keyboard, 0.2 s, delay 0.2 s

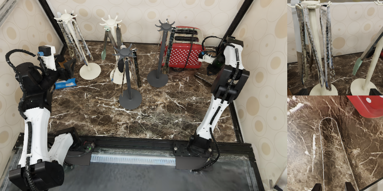R 421 772 588, -5 99 11, 65 -5 75, 28. L -332 540 472, 29 14 95, 96 -1 -29, 73. Camera 862, 2 88 48, 100 -2 0

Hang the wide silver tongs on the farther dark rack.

R> d1 f1 L> x1
